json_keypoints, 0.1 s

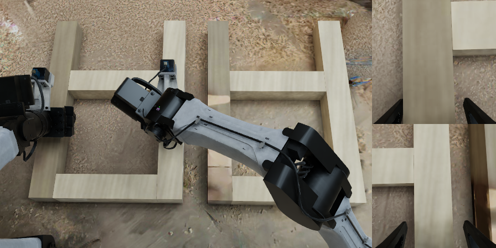R 332 56 70, 50 -3 -87, -3 -100 2, 77. L 330 334 43, 48 -1 -88, -3 -100 -1, 78. Camera -1 -1 859, 36 3 -93, 0 -100 -3
{"right": {"points": [272.1, 59.5, 173.7, 332.9, 104.6, 68.7, 330.2, 7.2, 70.5]}, "left": {"points": [272.6, 334.7, 148.5, 328.0, 284.6, 42.6, 331.3, 382.5, 43.4]}}

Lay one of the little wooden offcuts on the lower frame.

{"right": {"points": [266.7, 39.0, 221.0, 319.5, 84.9, 112.0, 315.6, -12.8, 112.8]}, "left": {"points": [274.7, 336.1, 172.6, 332.6, 286.3, 67.8, 334.9, 384.6, 68.4]}}
